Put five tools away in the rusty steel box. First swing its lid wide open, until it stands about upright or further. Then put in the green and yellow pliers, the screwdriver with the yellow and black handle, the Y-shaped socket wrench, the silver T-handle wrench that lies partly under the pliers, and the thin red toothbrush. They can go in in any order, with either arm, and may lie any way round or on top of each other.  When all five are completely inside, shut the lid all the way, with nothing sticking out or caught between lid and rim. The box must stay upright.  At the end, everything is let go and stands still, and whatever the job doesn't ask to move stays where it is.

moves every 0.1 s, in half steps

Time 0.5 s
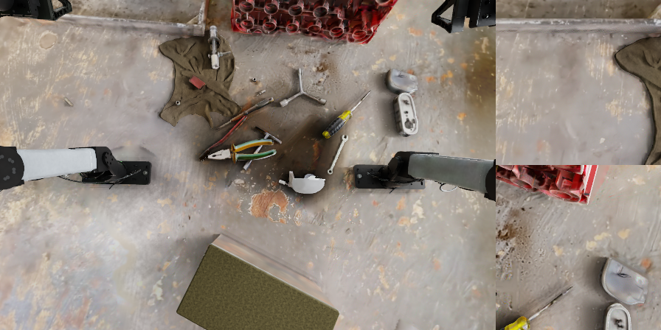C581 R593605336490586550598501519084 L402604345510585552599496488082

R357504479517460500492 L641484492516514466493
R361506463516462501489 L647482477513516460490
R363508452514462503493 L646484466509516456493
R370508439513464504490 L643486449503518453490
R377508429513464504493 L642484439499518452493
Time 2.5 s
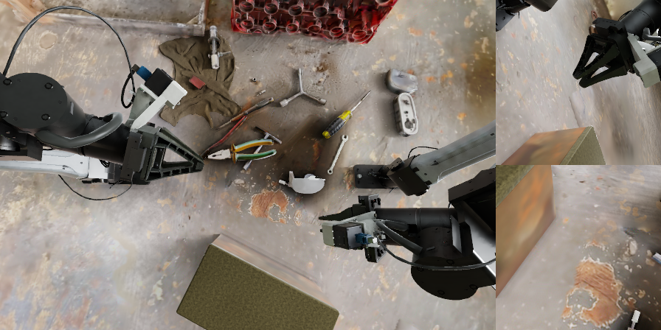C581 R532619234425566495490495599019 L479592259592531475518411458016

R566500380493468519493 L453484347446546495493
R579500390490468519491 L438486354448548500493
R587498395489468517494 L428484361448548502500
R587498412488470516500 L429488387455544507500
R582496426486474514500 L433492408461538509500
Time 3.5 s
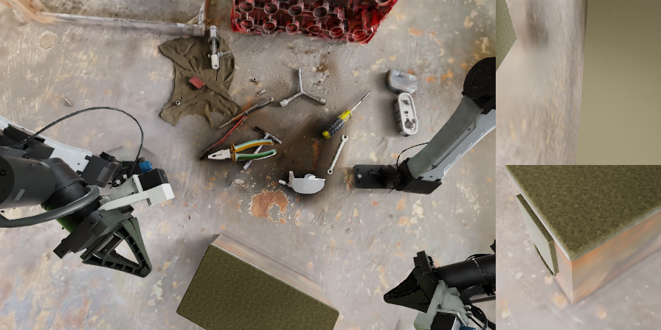C581 R560622203428556460450498587000 L463589223572512431508401491000

R494492500496506504500 L491496495494504500500
R496494501496506504500 L491496495496504499500
R496494501496504504500 L491496495
R497494500497504503500 L493498496
R497496500 L494498497
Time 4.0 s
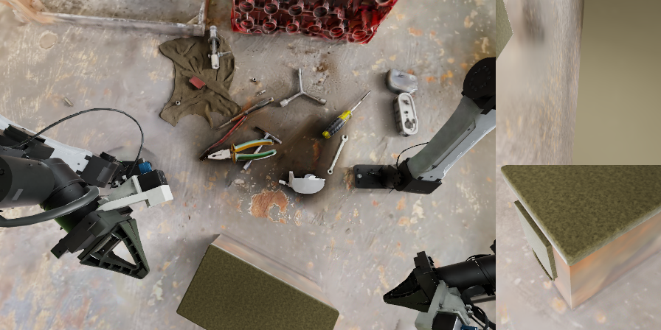C581 R559621203426554461452498588000 L462588223571510430507401493000

hold
hold
hold
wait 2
R494506497497500503500
R490516496495500509500
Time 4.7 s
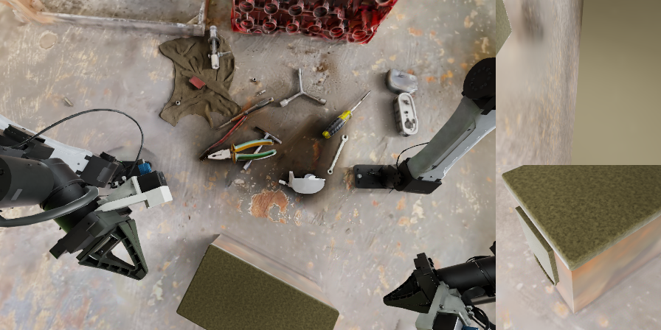C581 R559621202425552459453500588000 L462588223570510430507401493000

R476544496493500519500
R463566498495500526500
R453580502498500531500
R449588507503500534500
R449596507508500535500
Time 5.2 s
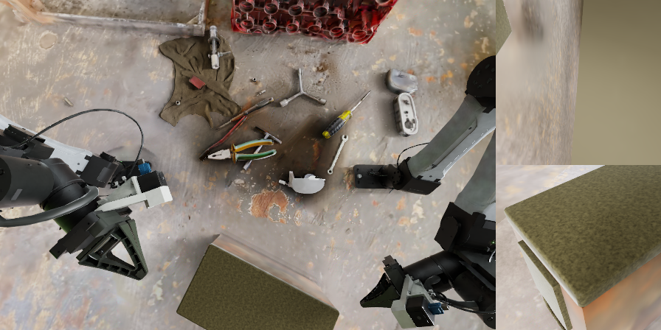C581 R551631197417528452453511588000 L462588223570510430507401493000

R451604505512500537500
R451594502519500529500
R452580498526498522500
R462546488521494512500
R470524482520490505500
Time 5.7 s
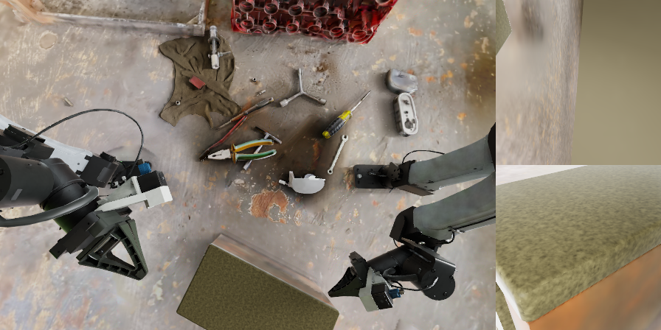C581 R540645197411514457457502590000 L462588223570510430507401493000

R481504482513490501500
R485490478506490503500
R490488476503490503500
R491492480501492501500
R493492482501492501500
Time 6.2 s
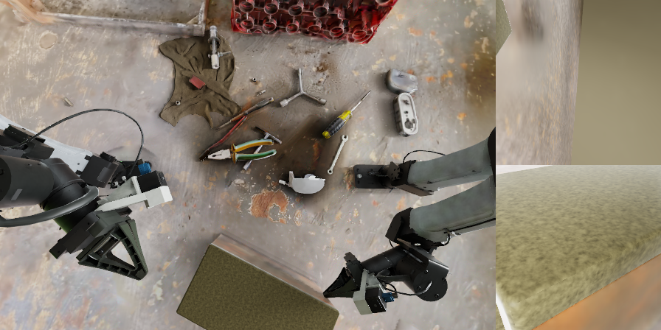C581 R538645196412516456455499589000 L462588223570510430507401493000

R494490483501494501500
R495490485500494503500
R494492486501494501500
R496494487501494501500
R497492489
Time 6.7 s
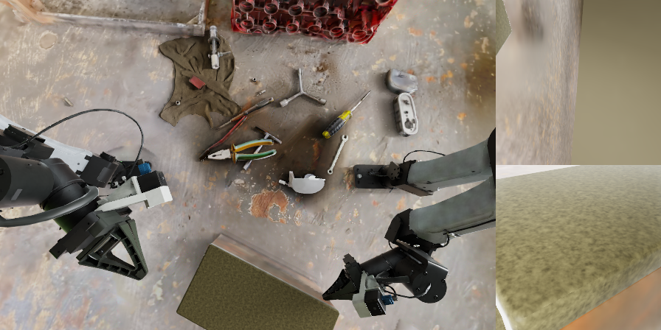C581 R538645195412515455454498589000 L462588223570510430507401493000

R500496492
R500496492
R500494492
R498490493499496501500
R498484493496496504500
R496478493494498506500
R496472493493498510500
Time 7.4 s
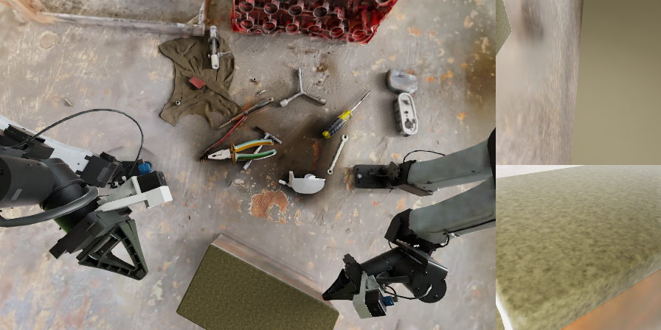C581 R537644195412515455454497589000 L462588223570510430507401493000

R496464493490498510500
R497462494492498511500
R497462494492498511500
R498458493489498512500
R500458494489498512500
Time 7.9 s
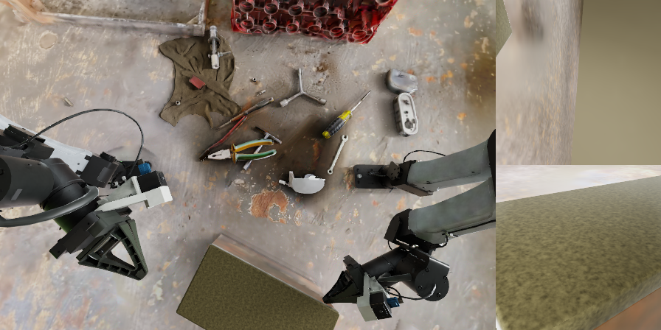C581 R537641195411509455454496589000 L462588223570510430507401493000

R500458494489498512500
R500456494489498512500
R501462496490498510500
R501464496490498510500
R501468496490498507500
